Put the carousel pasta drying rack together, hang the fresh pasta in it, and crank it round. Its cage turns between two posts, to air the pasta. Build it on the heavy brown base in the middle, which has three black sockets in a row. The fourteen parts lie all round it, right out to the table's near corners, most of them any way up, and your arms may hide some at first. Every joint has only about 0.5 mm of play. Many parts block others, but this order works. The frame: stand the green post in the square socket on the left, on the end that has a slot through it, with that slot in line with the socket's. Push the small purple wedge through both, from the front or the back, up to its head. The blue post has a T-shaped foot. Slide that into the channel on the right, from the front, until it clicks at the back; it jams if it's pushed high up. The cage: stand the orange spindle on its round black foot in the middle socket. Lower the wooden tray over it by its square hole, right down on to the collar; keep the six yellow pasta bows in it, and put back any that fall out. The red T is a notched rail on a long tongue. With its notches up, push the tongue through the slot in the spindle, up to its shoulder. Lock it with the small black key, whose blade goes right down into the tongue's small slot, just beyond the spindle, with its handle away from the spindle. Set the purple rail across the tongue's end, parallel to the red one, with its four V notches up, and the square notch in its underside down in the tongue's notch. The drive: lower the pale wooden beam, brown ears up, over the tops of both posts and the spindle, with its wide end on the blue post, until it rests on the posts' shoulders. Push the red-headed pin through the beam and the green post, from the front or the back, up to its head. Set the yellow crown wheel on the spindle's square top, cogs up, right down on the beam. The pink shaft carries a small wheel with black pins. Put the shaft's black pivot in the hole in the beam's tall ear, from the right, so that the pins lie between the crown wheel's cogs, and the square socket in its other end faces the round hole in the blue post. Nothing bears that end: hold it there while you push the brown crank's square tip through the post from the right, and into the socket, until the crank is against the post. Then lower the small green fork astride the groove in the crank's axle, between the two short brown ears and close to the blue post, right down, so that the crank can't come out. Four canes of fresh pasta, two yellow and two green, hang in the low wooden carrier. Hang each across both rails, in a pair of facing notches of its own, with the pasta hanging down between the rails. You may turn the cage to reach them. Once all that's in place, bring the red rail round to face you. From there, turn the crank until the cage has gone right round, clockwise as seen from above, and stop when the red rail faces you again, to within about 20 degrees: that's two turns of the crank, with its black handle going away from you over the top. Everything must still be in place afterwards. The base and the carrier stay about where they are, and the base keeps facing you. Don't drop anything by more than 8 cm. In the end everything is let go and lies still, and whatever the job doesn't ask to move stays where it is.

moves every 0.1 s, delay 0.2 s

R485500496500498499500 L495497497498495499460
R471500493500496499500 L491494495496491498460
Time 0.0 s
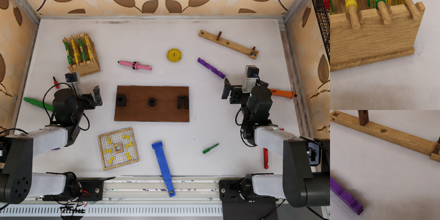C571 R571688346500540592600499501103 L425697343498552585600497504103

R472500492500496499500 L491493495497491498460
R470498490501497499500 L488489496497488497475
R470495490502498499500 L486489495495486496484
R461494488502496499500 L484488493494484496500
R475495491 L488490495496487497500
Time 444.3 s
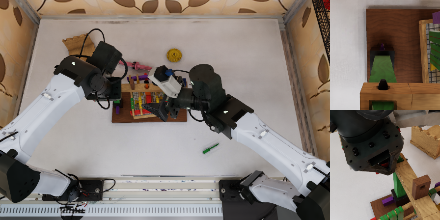C571 R487645316412539528535512593081 L457673325501597523600499502023

R507494524488509483500 L499484485495501500500
R512499529489510482500 L499478483496501498500
R517506533489510482500 L499476480496502497500
R519512534489510482500 L496479471493503498500
R521521534489509482500 L492490455488505498500
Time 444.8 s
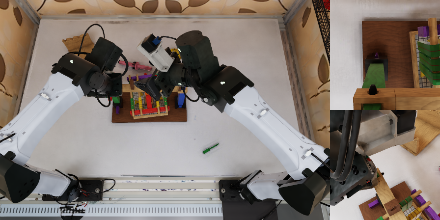C571 R487636328422554533547515587081 L461665331505594535600494501023

R523526532490508483500 L491498448487507497500
R524529531491507484500 L493503446487509496500
R525533529492506485500 L495509445487511495500
R524534528493505486500 L498513447487512495500
R523535527494505487500 L500516449488513494500
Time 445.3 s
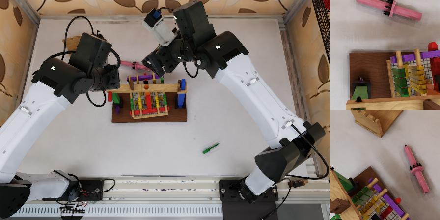C571 R493641345437569536559513579081 L462654331515586549599484497023

R516526517495503490500 L498519452485511497500
R516527515496502491500 L500519453485512497500
R516529516496502491500 L501520454486513496500
R518534522497503491500 L502522452488514495500
R516528518497503492500 L500523453486512497500
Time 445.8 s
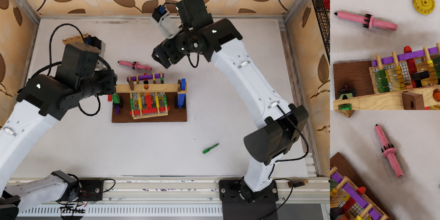C571 R500651354447577535565510575081 L464649329528577557596475487023

R516531516497503492500 L502520456487513496500
R515531517497502493500 L504521458488514496500
R517535521497502492500 L505524456488515495500
R513529517498502494500 L502527457486513498500
R514531516498502494500 L503525459488513497500
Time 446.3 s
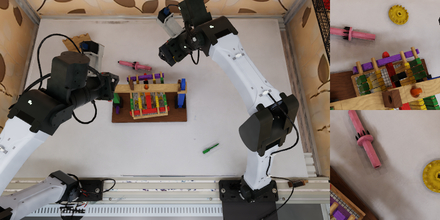C571 R506663362455582535569508571081 L466645325540567562591467476023

R513531516499502494500 L504525460489514496500
R515539519498502493500 L505526459490515495500
R518548519497502492500 L507522459492516494500
R519551519497503492500 L510521461493517493500
R516542515498502494500 L510523463492517494500
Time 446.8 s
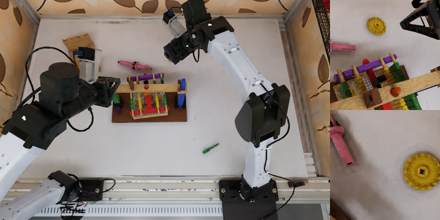C571 R511674369462586534573505568081 L468641322552554566585460465023

R514538512498501494500 L510524464493517494500
R512536510498501495500 L510525465493517494500
R510532507497501495500 L510527466492516496500
R509530505497501496500 L509527469490515498500
R508527503497500496500 L508530472488513500500
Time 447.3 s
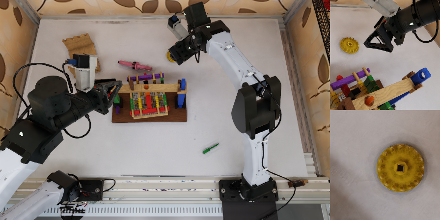C571 R516686375468588535575502566081 L471636318565536567575455451023

R507524502498500496500 L507535472486512502500
R507522501497500497500 L505538473484511504500
R506521500497500497500 L504540473483511504500
R507522499497500497500 L504541474482511505500
R507522499497500497500 L503543474481510506500
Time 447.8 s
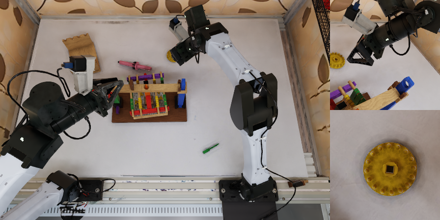C571 R517690377470589535576500565081 L473632318569527567570455445023

R507522499497500497500 L502544474481510507500
R506522499496500497500 L502544475481509507500
R505520497496499497500 L501543476481508507500
R504517496496499497500 L500540478482507507500
R504512496497499497500 L499535482483505507500
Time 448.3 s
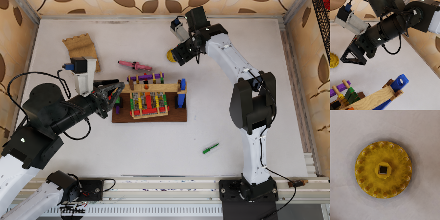C571 R519694378471589535577500564081 L474634316572528563568454443023

R503511496497499498500 L498531485486504506500
R503511496497499498500 L497526489488502506500
R503510496497499498500 L497522492490501505500
R503508496 L497518494492500505500
R502504497 L497513496494499504500
